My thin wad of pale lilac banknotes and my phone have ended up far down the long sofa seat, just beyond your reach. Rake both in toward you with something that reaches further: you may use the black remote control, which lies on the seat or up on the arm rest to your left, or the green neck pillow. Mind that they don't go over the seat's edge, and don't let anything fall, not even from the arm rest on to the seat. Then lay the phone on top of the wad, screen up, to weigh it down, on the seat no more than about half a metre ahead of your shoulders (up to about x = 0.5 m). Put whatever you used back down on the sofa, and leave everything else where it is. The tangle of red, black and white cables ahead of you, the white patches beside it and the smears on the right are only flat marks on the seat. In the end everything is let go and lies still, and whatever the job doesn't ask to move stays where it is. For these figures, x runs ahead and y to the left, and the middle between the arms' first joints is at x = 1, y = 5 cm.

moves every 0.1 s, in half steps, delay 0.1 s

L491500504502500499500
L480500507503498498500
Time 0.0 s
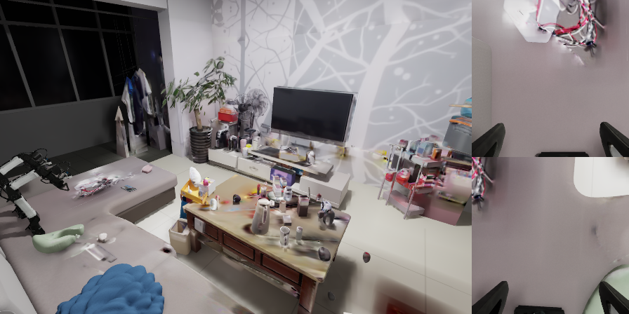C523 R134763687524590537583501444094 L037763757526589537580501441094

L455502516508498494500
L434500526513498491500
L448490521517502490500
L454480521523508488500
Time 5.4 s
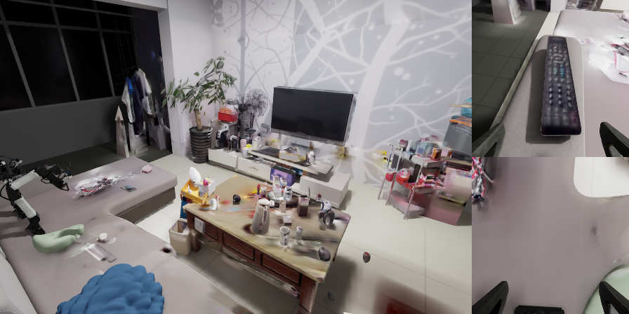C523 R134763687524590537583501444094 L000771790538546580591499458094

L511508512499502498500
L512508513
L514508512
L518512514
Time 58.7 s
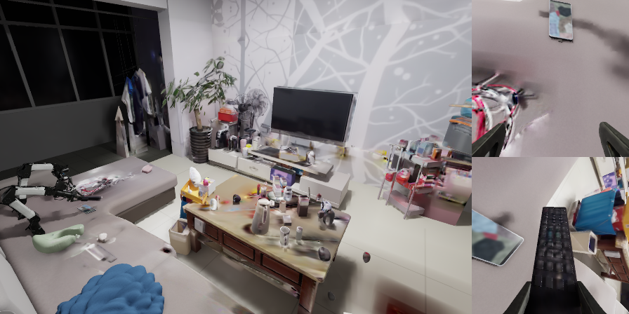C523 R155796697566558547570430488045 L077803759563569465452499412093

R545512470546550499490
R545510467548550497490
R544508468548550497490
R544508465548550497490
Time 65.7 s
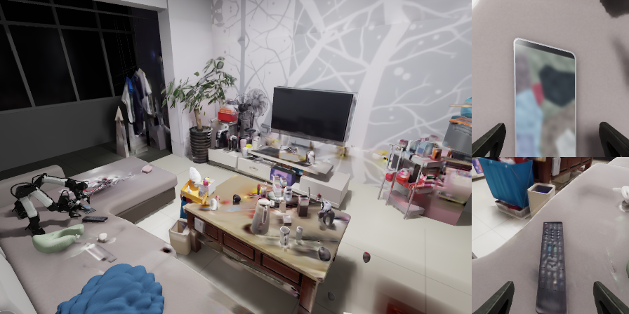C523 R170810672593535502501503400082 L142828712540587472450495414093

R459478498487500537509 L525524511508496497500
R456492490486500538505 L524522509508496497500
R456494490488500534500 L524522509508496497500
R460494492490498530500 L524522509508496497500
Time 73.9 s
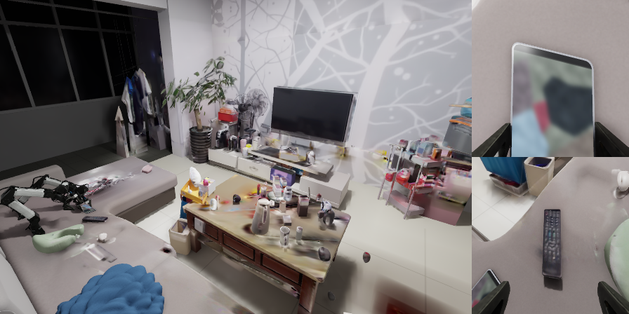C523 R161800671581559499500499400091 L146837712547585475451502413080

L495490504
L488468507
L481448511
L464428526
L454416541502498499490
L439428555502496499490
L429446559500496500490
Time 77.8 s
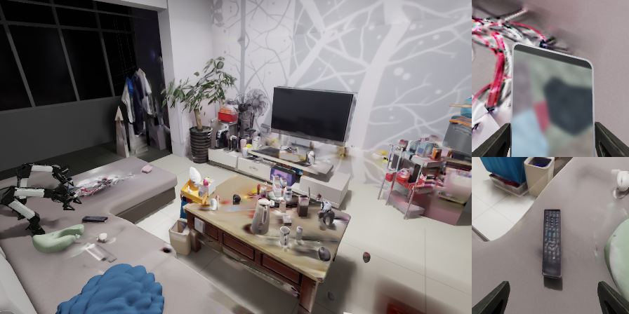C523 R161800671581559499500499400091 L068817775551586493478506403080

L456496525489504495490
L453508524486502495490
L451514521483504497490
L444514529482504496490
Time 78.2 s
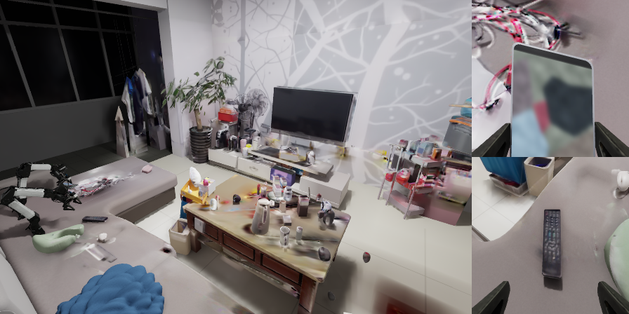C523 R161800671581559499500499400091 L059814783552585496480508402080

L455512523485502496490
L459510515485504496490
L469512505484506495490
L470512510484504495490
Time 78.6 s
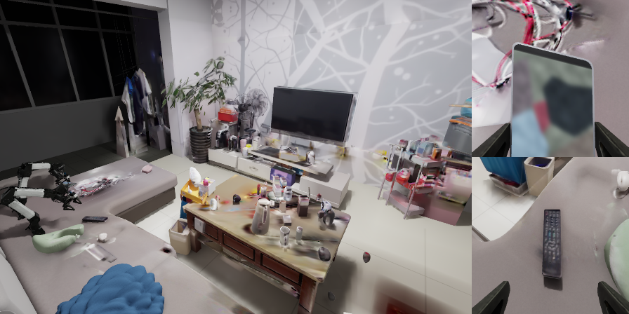C523 R161800671581559499500499400091 L052813789552586498483508402080

L469514508484502495490
L472514503484502495490
L482514499484504495490
L491514491482506493490
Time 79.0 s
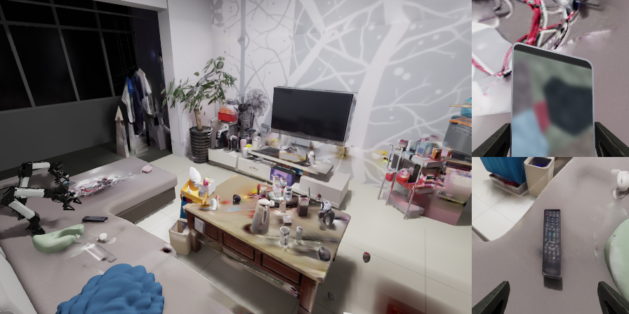C523 R161800671581559499500499400091 L046813794551586499484509402080

L493516490482506493490
L491516491482504493490
L488516494482502493490
L488514497482502493490
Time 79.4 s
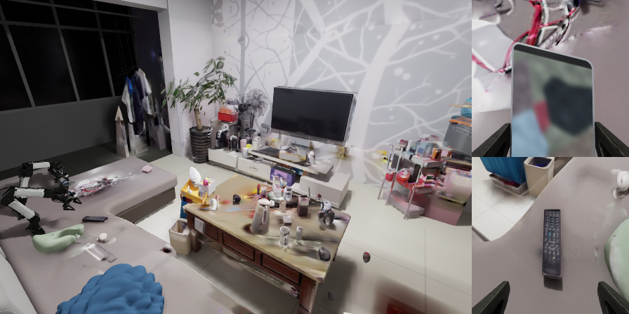C523 R161800671581559499500499400091 L044813795551586499484508402080

L489514495482502493490
L496516491482504493490
L499518486482504493490
L503518483482504493490
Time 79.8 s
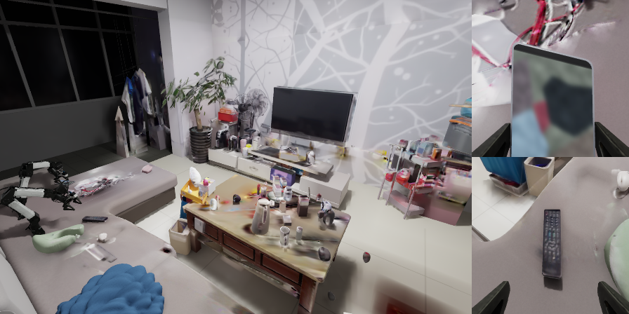C523 R161800671581559499500499400091 L043813796551586499485508402080

L503518483482504493490
L503518483482504493490
L503518483482504493490
L501516484485502493490
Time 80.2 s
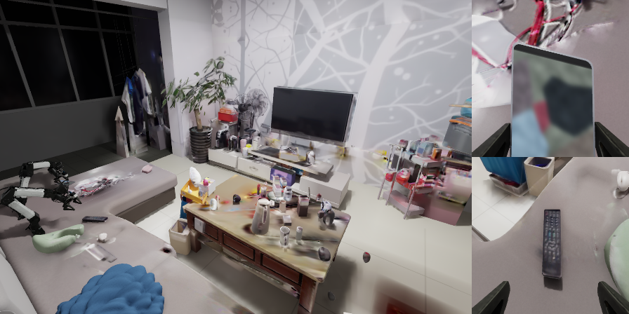C523 R161800671581559499500499400091 L043814796552585496484506402080

L501506487489502495490
L501498492495502496490
L502496496
hold
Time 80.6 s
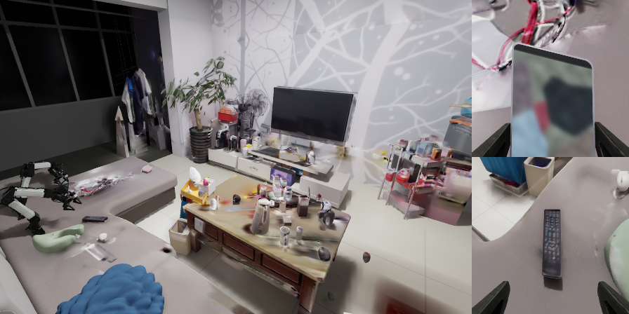C523 R161800671581559499500499400091 L043815795554584492483502402080

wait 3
L499510498
L499518498
L498542494
L497564490
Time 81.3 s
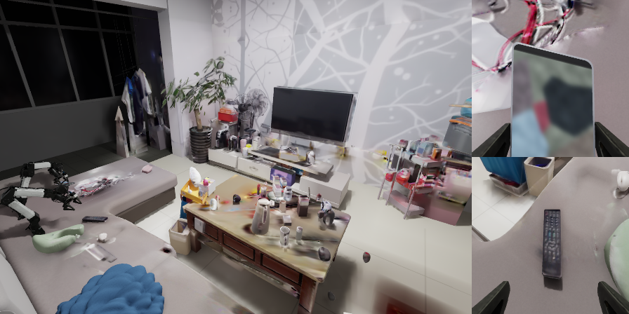C523 R161800671581559499500499400091 L043815794554584491483501402080

L496580488
L498578497506502501490
L500568507510502500490
L499562513510502500490
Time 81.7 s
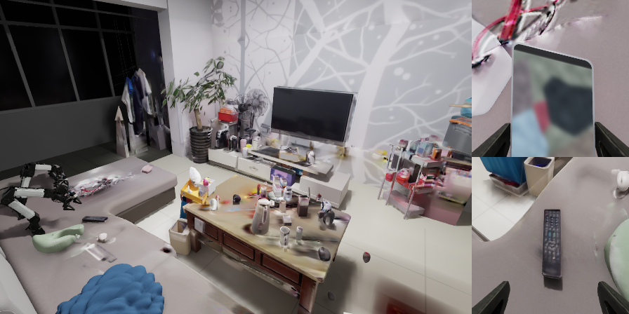C523 R161800671581559499500499400091 L042826790554583488482497402080

L499556513510502500490
L500552510510500500490
L499550508508500501490
L500548507507500500490
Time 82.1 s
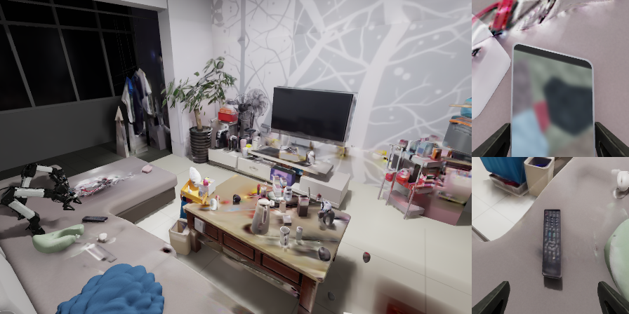C523 R161800671581559499500499400091 L043832790554583489482499402080

L499540508506500501490
L499534506
L500526503
L500526503
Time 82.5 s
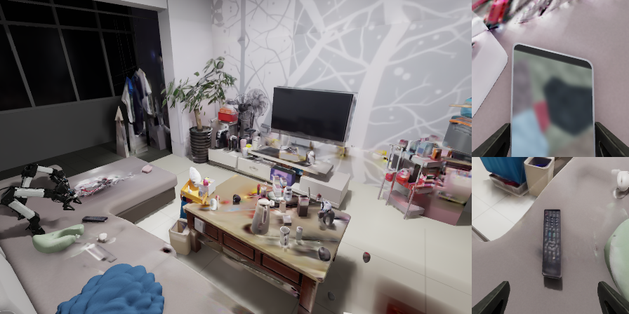C523 R161800671581559499500499400091 L043834791554583490482500402080

L498526501504500502515
L498526501504500502515
L498526501504500502513
L498526497
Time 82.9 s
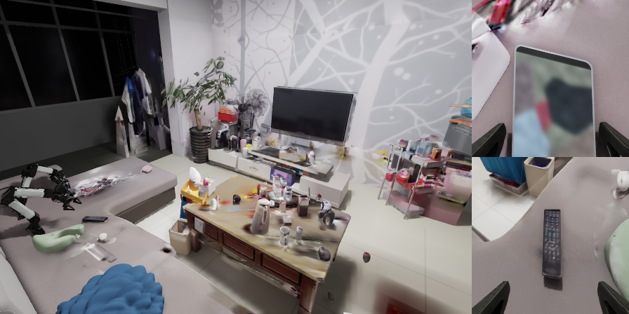C523 R161800671581559499500499400091 L043835792555583491482501402093

L498522497
L497514500
L498500504
L497492502
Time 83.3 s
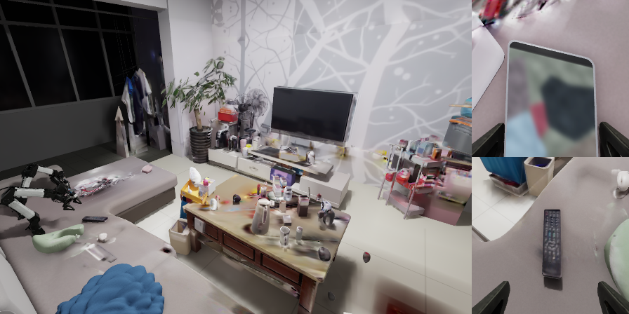C523 R161800671581559499500499400091 L043837791555583491482501402093

L497472502
L498452501
L495426494
L492398486
L486374471
L482352461
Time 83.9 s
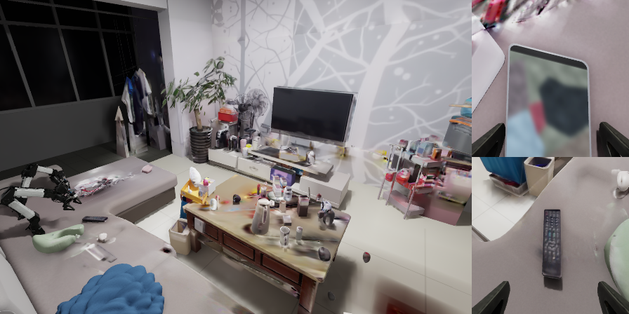C523 R161800671581559499500499400091 L043832790554583489482500402093

L476350451
L472358441
L476386443
L481410450
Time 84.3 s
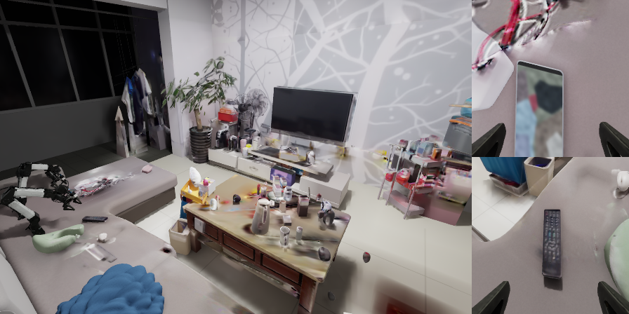C523 R161800671581559499500499400091 L040815785555583493482503402093

L486438463
L488452474
L490456480
L491456484
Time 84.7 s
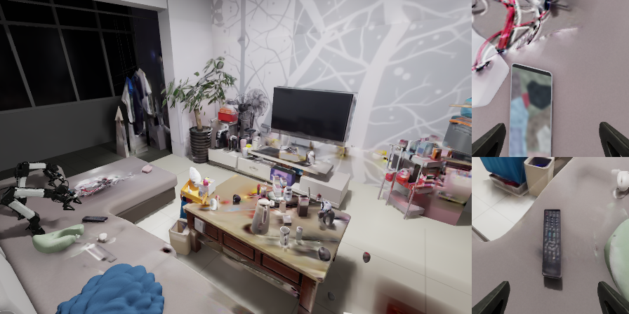C523 R161800671581559499500499400091 L039812782555583490482500402093

L492456486
L491456487
L493460490
L492472493
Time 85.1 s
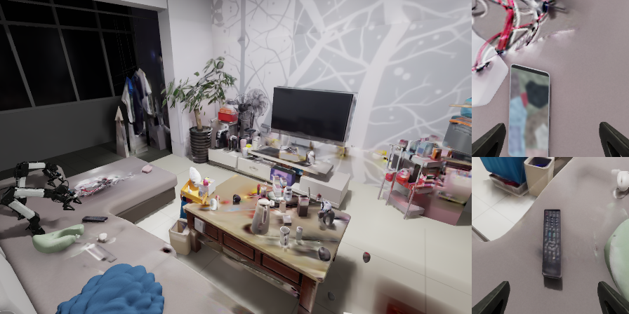C523 R161800671581559499500499400091 L039809781554583491482501402093

L495490494
L498504497
L499506498
L500506503
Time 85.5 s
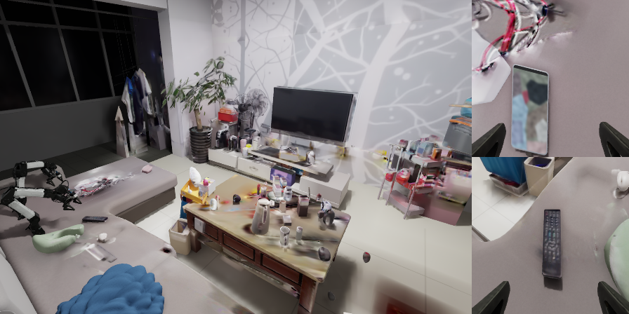C523 R161800671581559499500499400091 L038806780554584492481502402093

L501506502
L501506502
L501504502
L501504502
L501504502
L501504502
L501504502
L501504502
L501504502
L501504502
L501504502
L501504502
L501504502
L501504502
L501504502
L501504502
L501504502
L501504502
L501504502
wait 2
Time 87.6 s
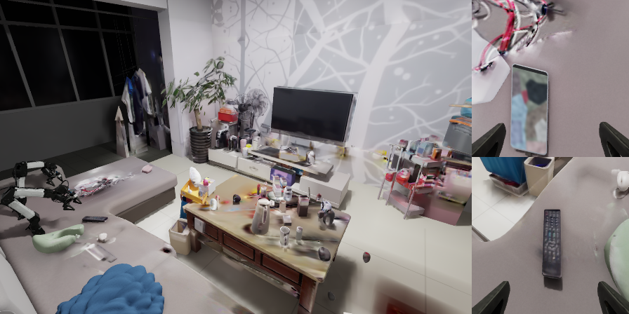C523 R161800671581559499500499400091 L038807780553584491481502402093

hold
hold
hold
hold
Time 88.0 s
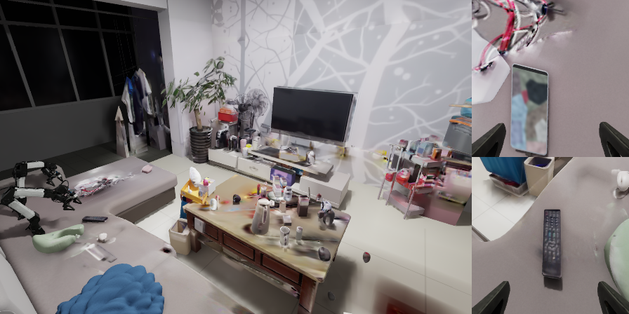C523 R161800671581559499500499400091 L038807780553584491481502402093

done
